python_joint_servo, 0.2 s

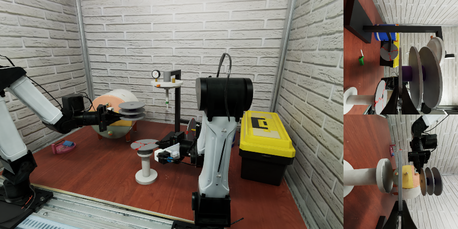R joints 12 86 13 60 -67 -96, 232 -99 136, 19 98 -9, 12 6 99, 4. L joints -14 82 24 58 49 -90, 307 92 202, 44 -90 -1, 2 0 100, 4. Camera -350 -300 462, 92 24 -32, 25 -97 0
right.servo_j([0.205, 1.504, 0.232, 1.056, -1.168, -1.676])
right.gripper.move(0.004)
left.servo_j([-0.250, 1.437, 0.422, 1.010, 0.855, -1.566])
left.gripper.move(0.004)

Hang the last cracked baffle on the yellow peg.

right.servo_j([0.164, 1.270, 0.184, 0.864, -1.049, -1.533])
right.gripper.move(0.000)
left.gripper.move(0.000)
